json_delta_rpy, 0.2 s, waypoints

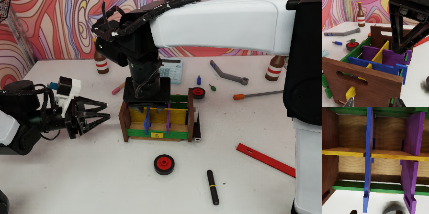R 265 5 128, 27 0 -96, -4 -100 -1, 34. L 273 129 114, 30 -95 -9, -95 -29 -5, 39. Camera -127 -34 495, 74 2 -68, 0 -100 -3

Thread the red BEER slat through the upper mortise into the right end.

{"right": {"position": {"x": -18.0, "y": -79.6, "z": 17.8}, "rotation": {"roll": -1.1, "pitch": 1.0, "yaw": 15.2}, "grip": 0.52}, "left": {"position": {"x": -29.8, "y": -17.2, "z": 16.0}, "rotation": {"roll": 14.0, "pitch": -12.1, "yaw": -5.2}, "grip": 0.23}}
